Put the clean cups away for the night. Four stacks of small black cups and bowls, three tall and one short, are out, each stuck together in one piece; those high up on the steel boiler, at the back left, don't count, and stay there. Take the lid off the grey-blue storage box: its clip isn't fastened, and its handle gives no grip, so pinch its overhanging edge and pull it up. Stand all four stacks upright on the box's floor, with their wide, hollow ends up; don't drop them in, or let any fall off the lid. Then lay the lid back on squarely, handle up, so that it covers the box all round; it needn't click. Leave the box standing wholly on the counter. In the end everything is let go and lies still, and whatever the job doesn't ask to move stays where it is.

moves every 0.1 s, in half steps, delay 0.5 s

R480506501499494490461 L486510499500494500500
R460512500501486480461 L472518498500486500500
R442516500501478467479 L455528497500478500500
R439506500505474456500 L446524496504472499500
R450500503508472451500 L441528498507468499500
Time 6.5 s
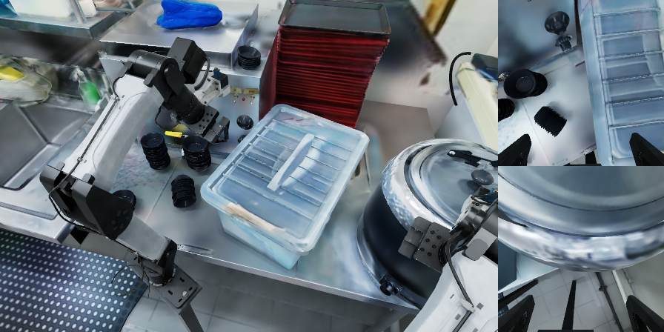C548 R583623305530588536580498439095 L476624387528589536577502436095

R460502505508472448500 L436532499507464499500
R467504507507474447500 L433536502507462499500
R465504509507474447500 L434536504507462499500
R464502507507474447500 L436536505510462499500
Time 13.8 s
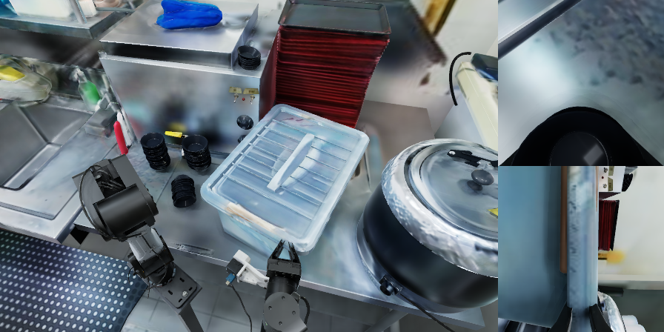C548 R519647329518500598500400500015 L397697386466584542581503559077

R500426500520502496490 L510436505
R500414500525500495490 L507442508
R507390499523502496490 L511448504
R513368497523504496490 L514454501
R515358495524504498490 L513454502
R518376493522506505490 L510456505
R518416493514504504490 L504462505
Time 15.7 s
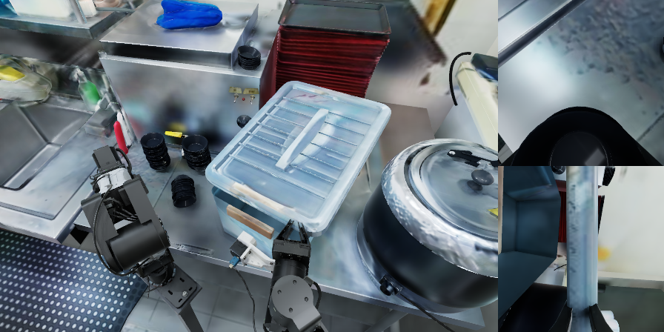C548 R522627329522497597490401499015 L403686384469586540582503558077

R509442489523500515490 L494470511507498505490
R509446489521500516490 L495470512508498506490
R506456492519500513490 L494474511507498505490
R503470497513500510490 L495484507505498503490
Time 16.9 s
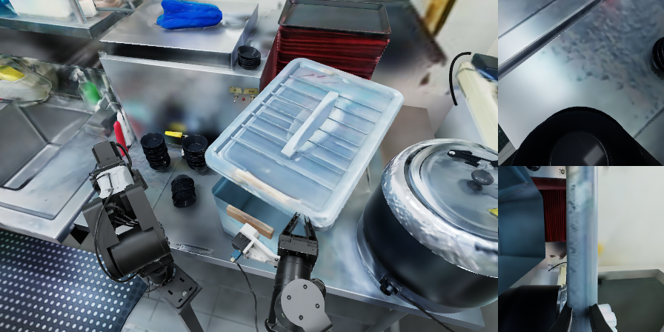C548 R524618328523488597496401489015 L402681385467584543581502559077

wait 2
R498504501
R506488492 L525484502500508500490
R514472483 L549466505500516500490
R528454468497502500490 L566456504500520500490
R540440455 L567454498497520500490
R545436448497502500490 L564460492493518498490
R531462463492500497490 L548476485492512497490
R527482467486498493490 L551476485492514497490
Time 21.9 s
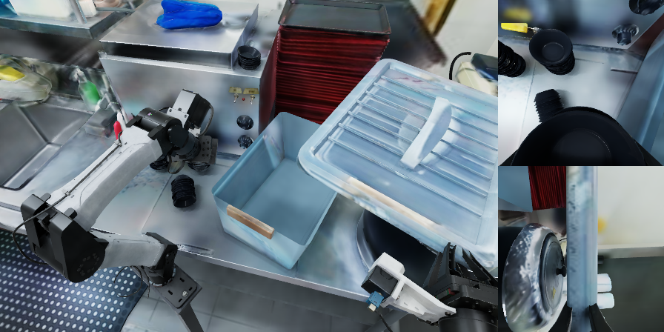C548 R571593298529500596508400498015 L467644388506584554599501488077

R464464504499484477490 L580500492501522502490
R464464504499484477490 L584504494501522502490
R466464506499484477490 L582506498503522500490
R466468506499484480490 L586512502504524499490
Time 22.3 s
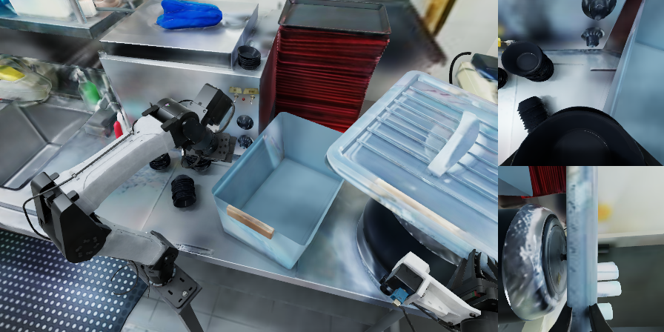C548 R578595297535503594510401499015 L480641387512584553597502475077

R468478506500486484490 L588518504506524498490
R475490505499488493490 L586520502506526498490
R487498503500494497490 L589528505505528496490
R498504501 L590532507503528495490
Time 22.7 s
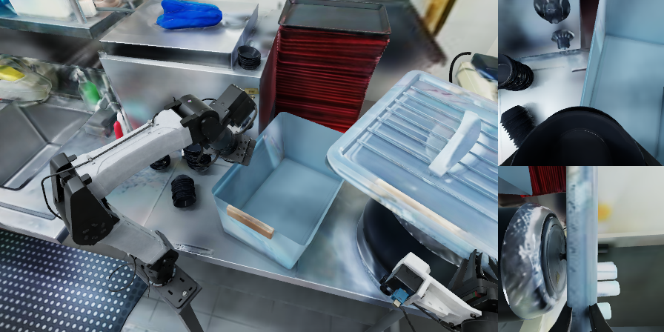C548 R578594297535502594508400499015 L492641385517585550592504462077

R504506499 L589534503503528495490
R507506499500504506490 L588544501502530493490
R507508499500504506490 L588550501500530494490
R507506499500502506490 L581554502500530494490
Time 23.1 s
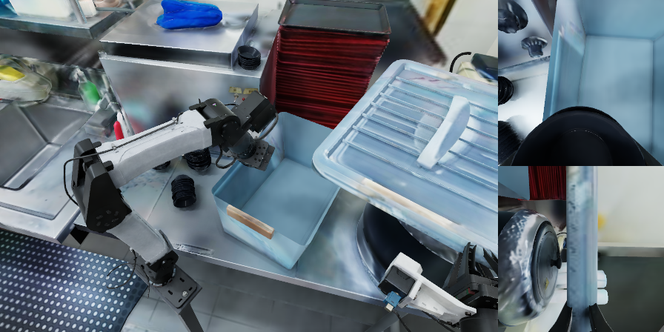C548 R574590298529500596499400500015 L504645386521585548588505452077

R504504499 L580566498499530496490
R504502499 L578570496499530496490
R504502499 L574568494499530496490
R504500499 L574570494499530496490
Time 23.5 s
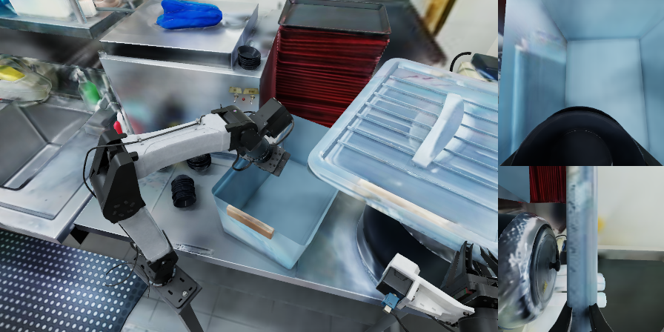C548 R573590298527500596498400500015 L515651387526585546582505443077

L574572494499530496490
L570570493499530496490
L569574491500530494490
L565578489499528493490
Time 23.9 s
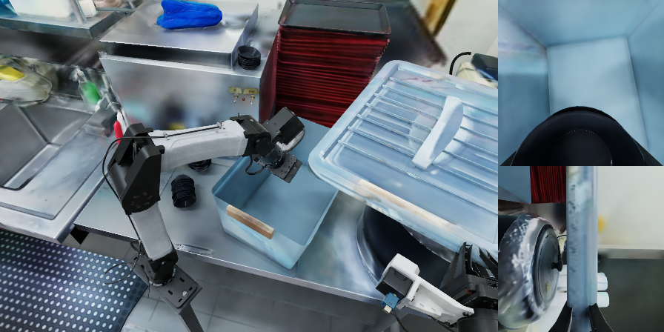C548 R573591298528500596500400500015 L525660389531585542575505434077

L563574488499528493490
L552576487499524493490
L539568485500520494490
L528560484500516494490
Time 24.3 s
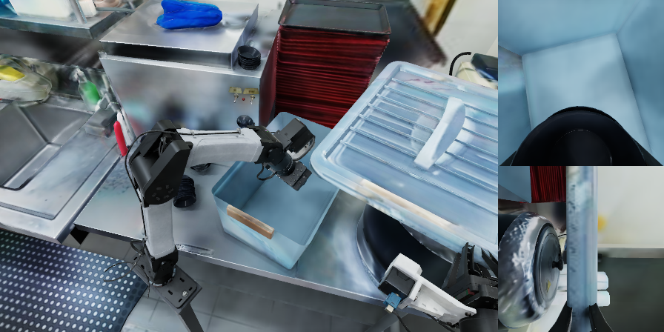C548 R574591298528501596501400500015 L534671390536586538568504427077

L525552483500514494490
L523544483500512494490
L520538483499510496490
L516534481499510496490
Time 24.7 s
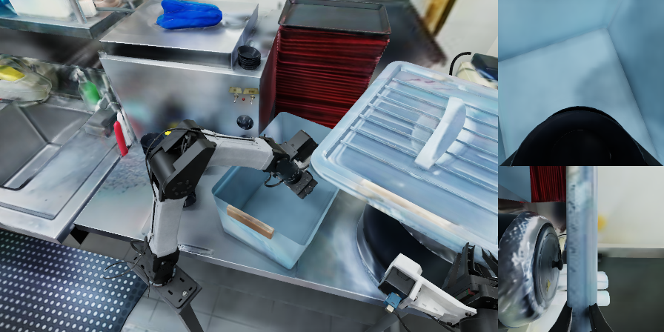C548 R574591298528501596500400500015 L541682391539585534561504421077

L511532482497508497490
L507534481497508497490
L506536479496508498490
L505538478496508498490
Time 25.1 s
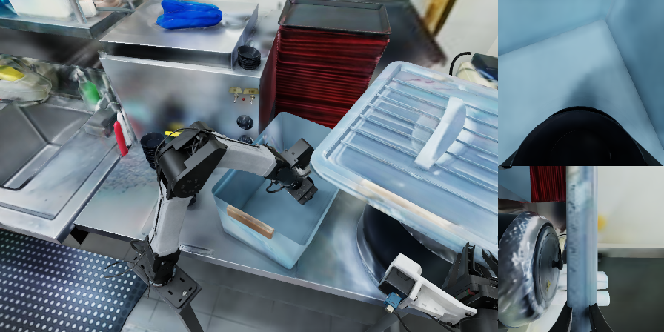C548 R574591298528501596500400500015 L543689391541585534559504419077

L506534479496508498490
L506528479496508498490
L507522481497508500490
L507518481497508500490
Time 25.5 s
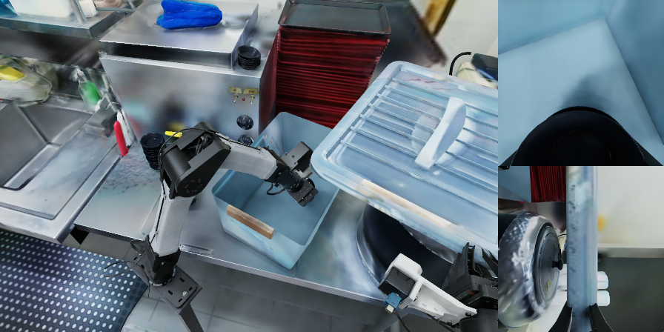C548 R574591298528501596500400500015 L544691391542584534559504419077

L504518480497508500490
L504518480497508500490
L504516480497508500490
L504516480497508500490
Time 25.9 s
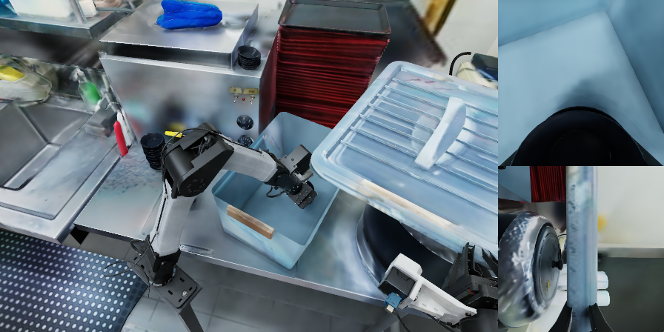C548 R574591298528501596500400500015 L544694391542584534559504419077

L502512487
L502506493
hold
hold
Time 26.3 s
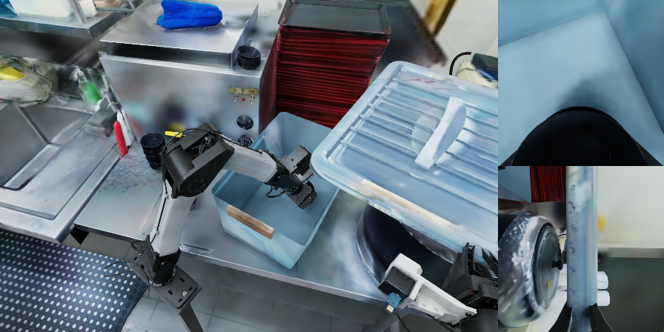C548 R574591298528501596500400500015 L544694390543584534558503418077

hold
hold
hold
L497500500500498500519
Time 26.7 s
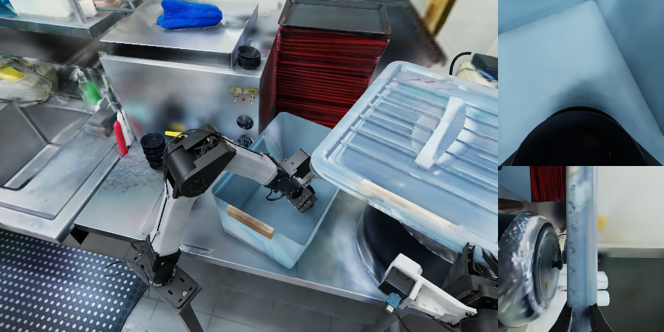C548 R574591298528500596500400500015 L544696388544584531555502417077

L497500500500498500519
L498500501500498500517
L496502498
L494502500
L495502497
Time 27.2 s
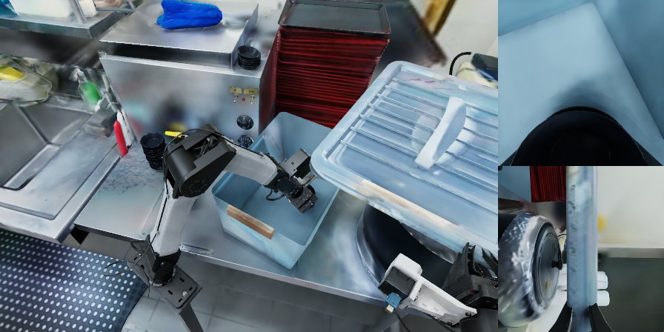C548 R574591298528500596500400500015 L544696388544584531555502417077

L495502497
L488474492
L481446487
L464400486500498500500
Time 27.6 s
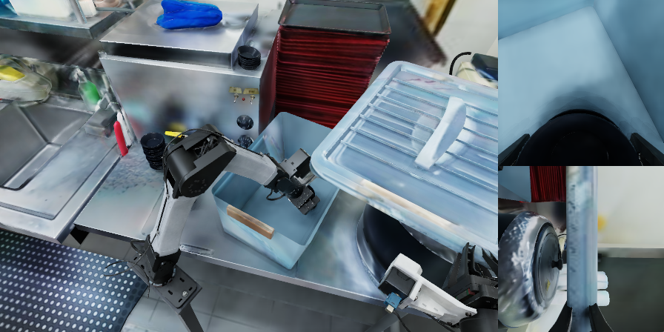C548 R574591298528500596500400500015 L545696388545584532555502417094

L456358488505494496500
L436344497512486495500
L419354507517480498500
L404370514520474501500
L392382516521470503500
L380394524520466501500
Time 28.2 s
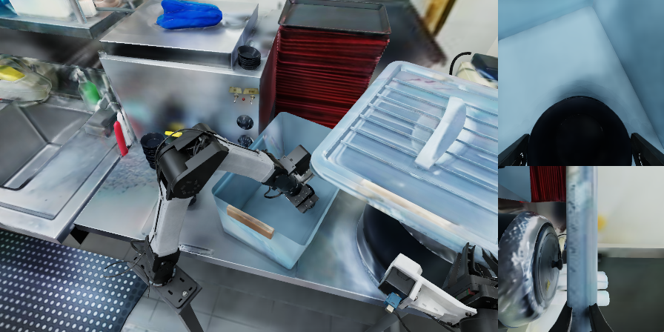C548 R574591298528500596500400500015 L542689387544584531555502417094

L372402526518464500500
L379426530513464500500
L389446530509468498500
L404468527503472497500
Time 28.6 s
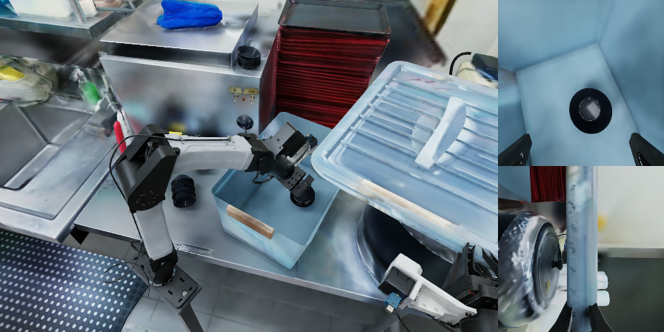C548 R574591298528500596500400500015 L534664387546578542561507421094

L407480527502474496500
L407482527501474492500
L412482526502476490500
L415486523502478487500
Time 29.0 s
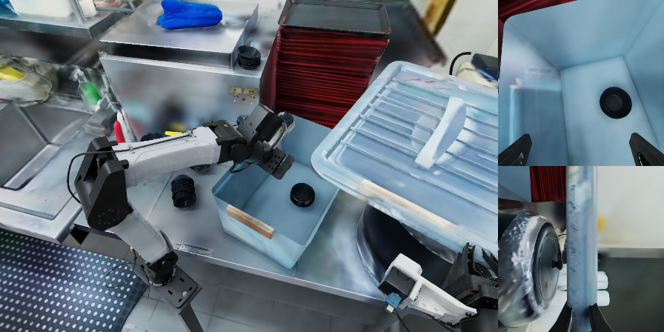C548 R574591298528500596500400500015 L517648391541571557573511432094

L416492522501478486500
L422496520501480486500
L425498523504480486500
L427500523508482485500
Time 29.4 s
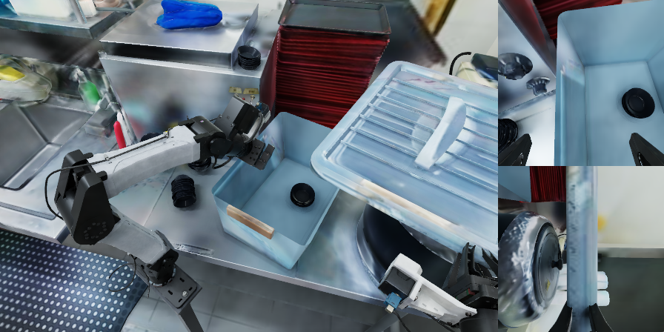C548 R574591298528500596500400500015 L503644396534569563582510444094

L432504522508482485500
L433508523511482488500
L434510525512484490500
L437512525512484492500
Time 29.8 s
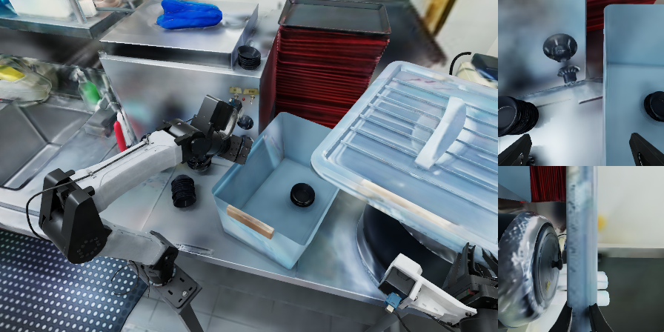C548 R574591298528500596500400500015 L488645400528569567589507456094

L437514525513486494500
L441516527515486495500
L441518527516486497500
L453516528517490498500
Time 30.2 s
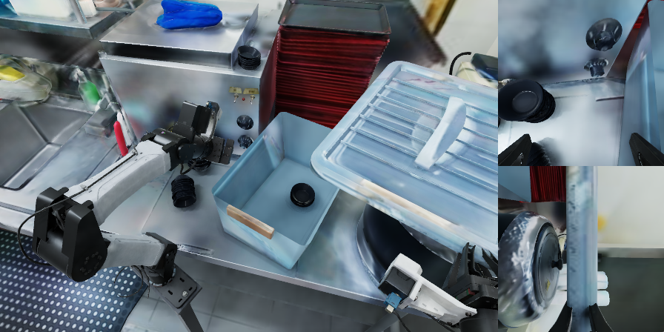C548 R574591298528500596500400500015 L475650403522567570595502468094

L462506527517494498500
L471498528517496498500
L478494527516496500500
L483496523513498500500
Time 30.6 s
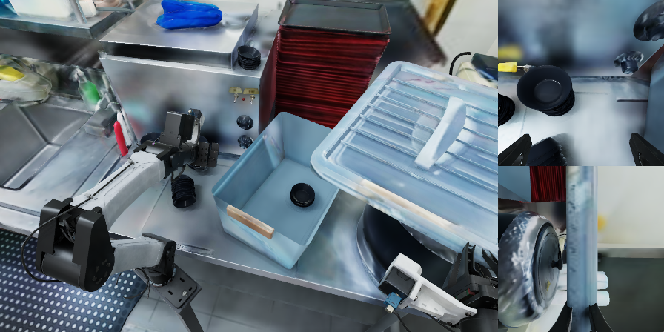C548 R574591298528500596500400500015 L463657405515567573598501479094

L486500520511498501500
L484500519508498501500
L487498516508498501500
L490496519508500501500
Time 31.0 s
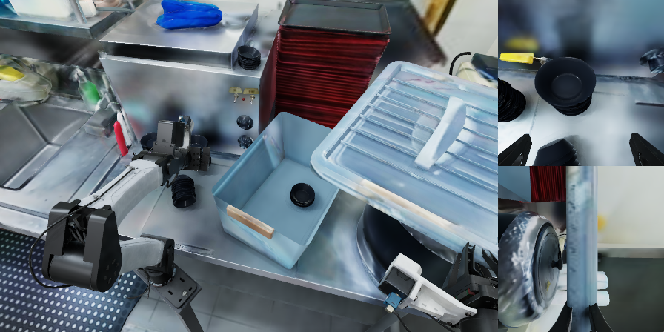C548 R574591298528500596500400500015 L456662407511565575599501485094

L493498519508500501500
L494500521506500500500
L496496517506500500500
L498492513506502500500
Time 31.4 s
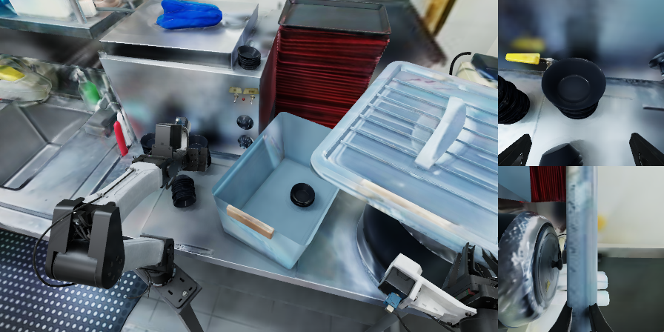C548 R574591298528500596500400500015 L454664409509563577599501487094

L498488510508502501500
L497488508507502499500
L497490508506500500500
L497488508
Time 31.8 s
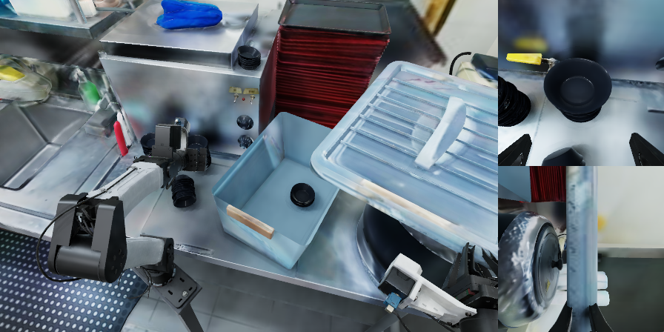C548 R574591298528500596500400500015 L453666411508563577599502488094

L498490507
L498490507
L498492504
L500496503
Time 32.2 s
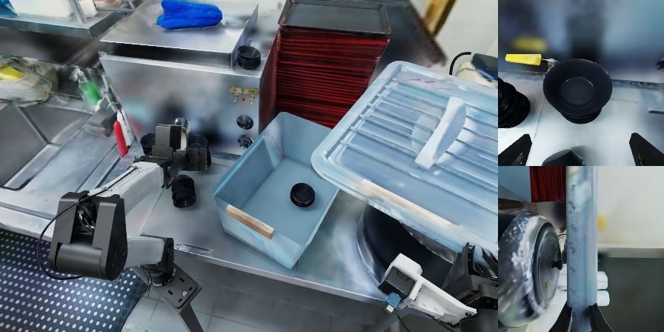C548 R574591298528500596500400500015 L453666411509562578599501488094

L501496502
L501496502
hold
hold
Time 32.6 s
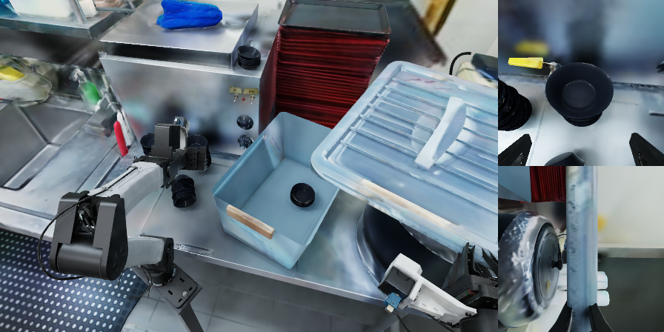C548 R574591298528500596500400500015 L452665412508561579599502488094

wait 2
L500514524
L499530545
L502542564
L505534567
L508516567510502499500
L507504560514502498500
L505500551511502498500
L503500540510500499500
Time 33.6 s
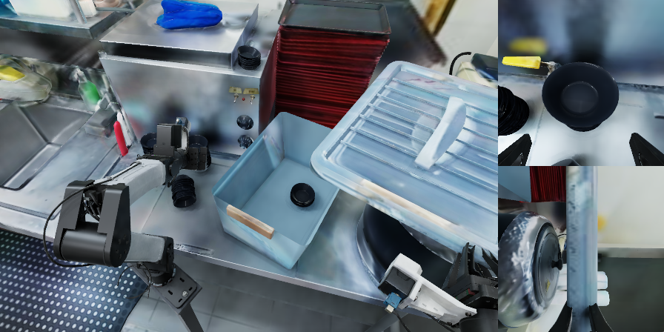C548 R574591298528500596500400500015 L452670415508563577599502488094

L502500533507500499500
L502502527506500500500
L501506523
L501508520
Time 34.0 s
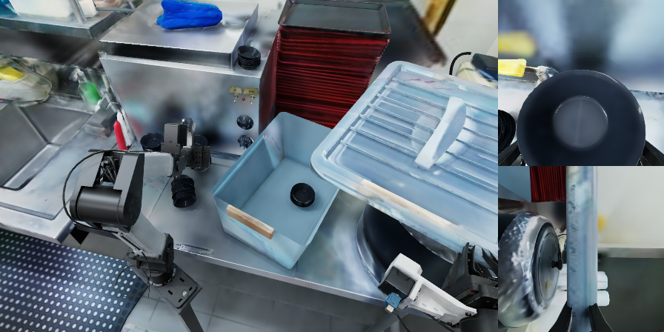C548 R574591298528500596500400500015 L453676424508564577599502488094

L501508520
L500508518
L500504513
L499502508
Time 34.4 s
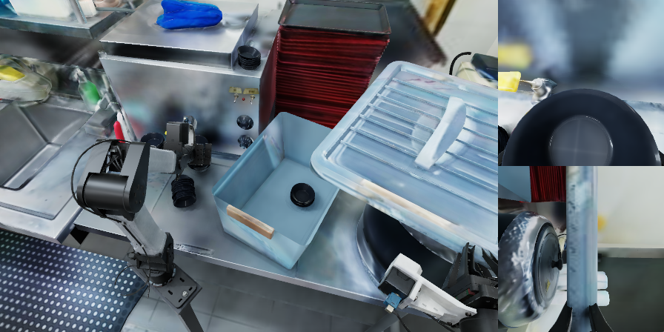C548 R574591298528500596500400500015 L454677428509562578599502488094

L500500506
hold
hold
hold
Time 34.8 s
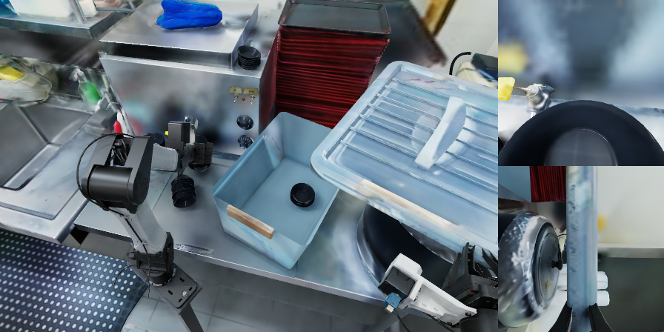C548 R574591298528500596500400500015 L454679431509561578599502488094

hold
hold
L498500501500500500460
L500500500500500500460
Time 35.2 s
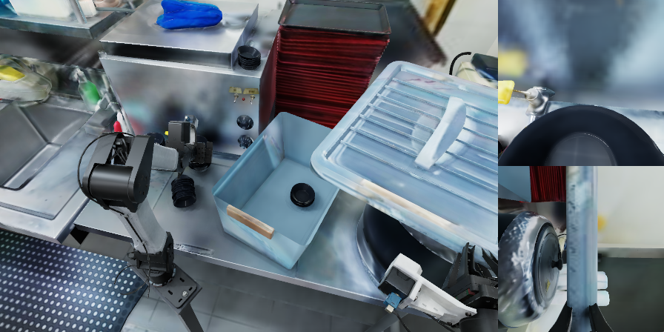C548 R574591298528500596500400500015 L454678432509561579599502488094

L499500498500500500460
L497500500500500500460
L499500498500500500460
L500470494
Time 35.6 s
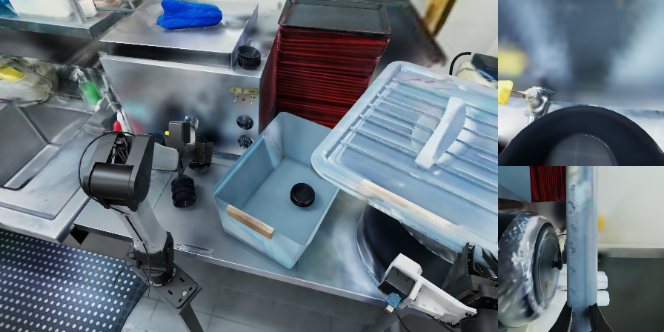C548 R574591298528500596500400500015 L455679432509561579599502487091

L502440490
L506420479
L512398474
L513388484514498498490
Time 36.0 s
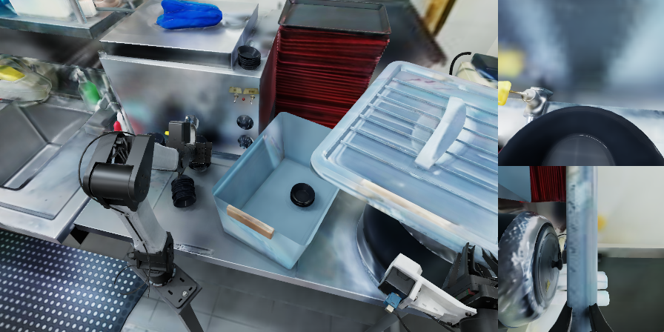C548 R574591298528500596500400500015 L455679432509561579599502487087

L517384496522500495490
L515398508525498495490
L510414512523498493490
L509422516522498495490
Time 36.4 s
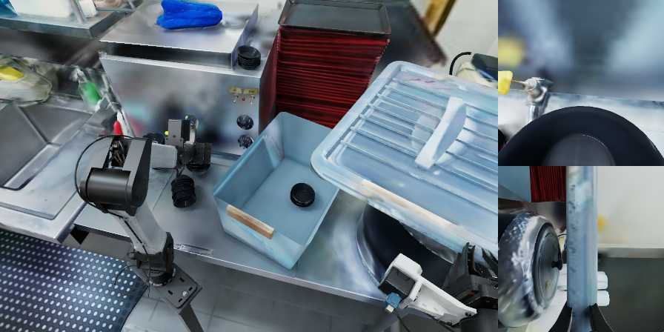C548 R574591298528500596500400500015 L454678428508567574599502487087

L508422522525498495490
L509416526527498495490
L509414529530498492490
L510412531530498492490
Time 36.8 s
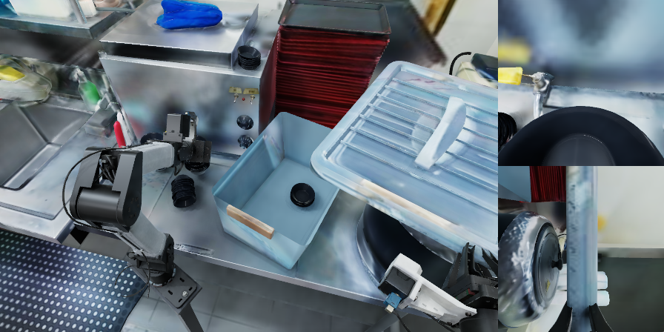C548 R574591298528500596500400500015 L455673423508569572599503486087

L508420528529498494490
L507440523523500496490
L503468516513500497490
L501492507
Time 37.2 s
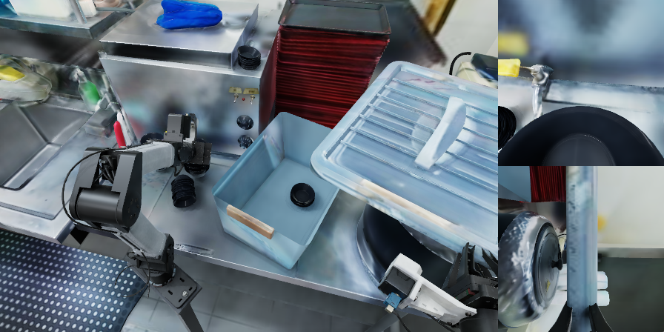C548 R574591298528500596500400500015 L455674422507571570599503486087

hold
L500504503
L501504502
L501504502
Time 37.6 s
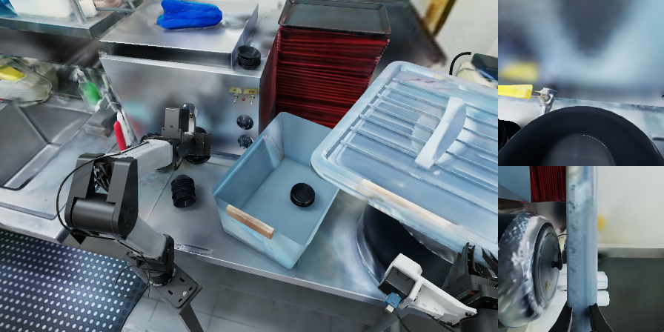C548 R574591298528500596500400500015 L456663425509562578599502487087

L500504503
L501504502
L501504502
L501504502
L500504500
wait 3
L513480494
L529456488
L549430477500502500490
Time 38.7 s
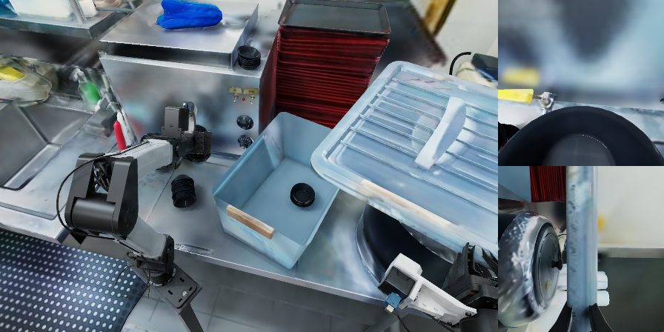C548 R574591298528500596500400500015 L456663426509561579599502487087

L557412465498502501490
L553406452496500501490
L545408448493498504490
L541418446490496506490
L537430445485494507490
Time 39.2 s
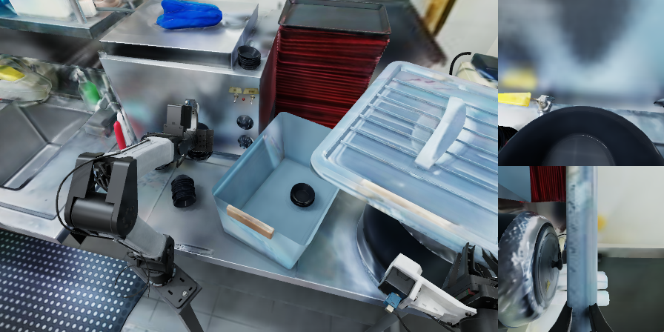C548 R574591298528500596500400500015 L460659427510561579599502486087

L541440444484494509490
L542446445482492510490
L545468451482492510490
L543490458481490511490
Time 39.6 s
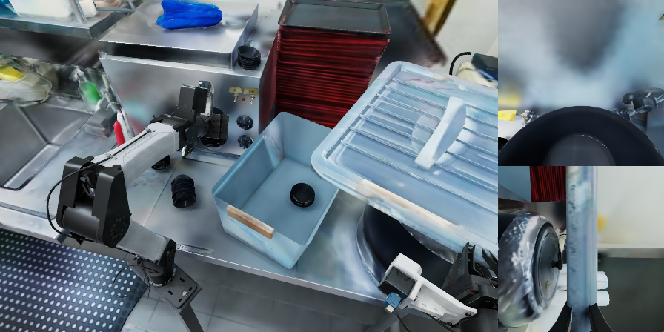C548 R574591298528500596500400500015 L473641424515558580598501481087

L533506461481490511490
L535512467482488510490
L542512469487488509490
L542510472489488509490
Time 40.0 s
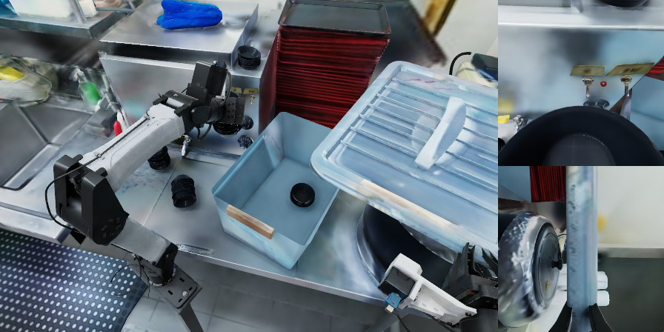C548 R574591298528500596500400500015 L486624418519557580597499477087

L546518477491488508490
L545526482494488508490
L541532486494486508490
L542544493495486510490
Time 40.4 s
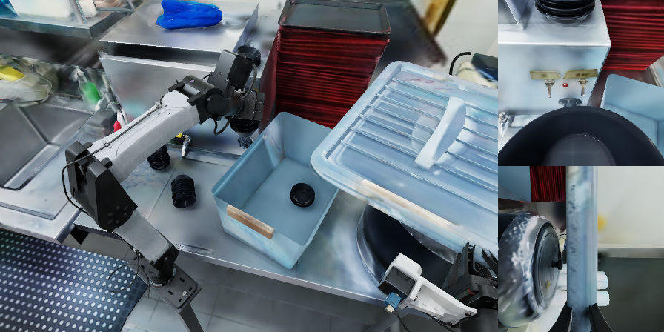C548 R574591298528500596500400500015 L498620413521561577597497476087

L540550500498486510490
L535552504501486510490
L533558514503486510490
L530560522506486510490
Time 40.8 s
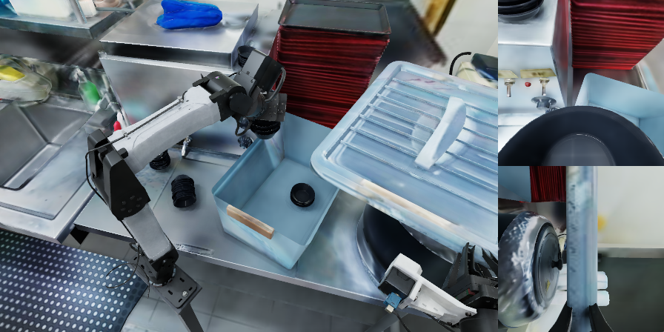C548 R574591298528500596500400500015 L512620410523562575597494475087

L525558526509488511490
L519568528508488512490
L515580529509488513490
L509586526507488515490
